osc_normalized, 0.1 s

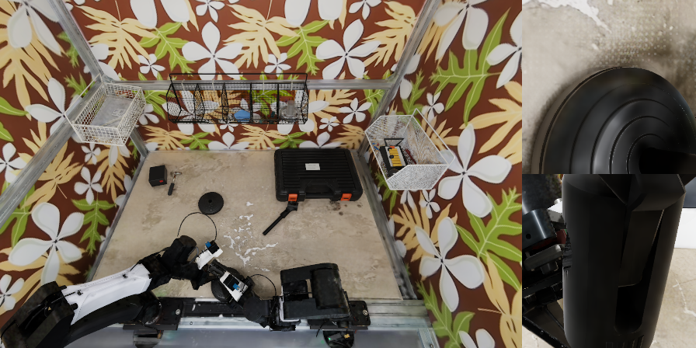R 90 66 77, 61 77 -21, 79 -61 5, 34. L 106 101 34, 0 -71 -70, -70 -50 51, 0. Camera -101 -70 889, 62 2 -79, 1 -100 -2

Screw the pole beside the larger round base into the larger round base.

[0.004, -0.001, 0.012, 0.010, -0.003, 0.105, 0.23, 0.000, 0.000, 0.000, 0.000, 0.000, 0.000, 1.00]
